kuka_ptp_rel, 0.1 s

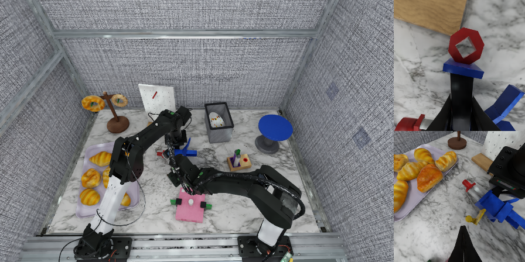R joints 56 97 55 3 12 6, 285 54 106, 59 49 -64, 68 -73 6, 0. L joints -31 142 128 -68 -7 -38, 448 50 54, 18 2 -98, 13 -99 0, 25. Camera -128 -44 878, 63 -1 -78, -1 -100 0

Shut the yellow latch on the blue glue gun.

R: PTP_REL {A1 0.29, A2 1.59, A3 -0.04, A4 1.30, A5 0.29, A6 0.28}
L: GRIP(0.0)
